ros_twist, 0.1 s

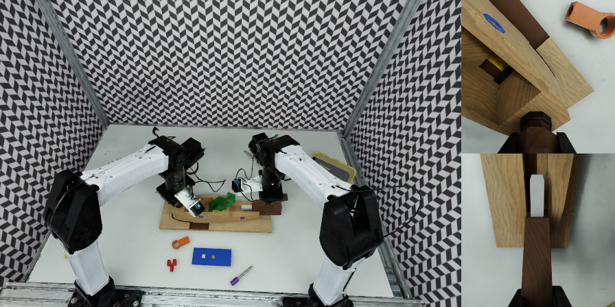R 292 -163 124, 0 -3 -100, 100 2 0, 22. L 282 130 109, -1 8 -100, -75 66 6, 30. Camera -110 -51 817, 65 2 -76, 4 -100 1

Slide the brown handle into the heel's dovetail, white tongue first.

right_twist: {linear: {x: 0.008, y: -0.005, z: 0.006}, angular: {x: 0.32, y: -0.07, z: 0.03}}
right_gripper: {position: 0.000}
left_twist: {linear: {x: 0.002, y: 0.005, z: 0.001}, angular: {x: 0.03, y: 0.00, z: 0.01}}
left_gripper: {position: 0.000}
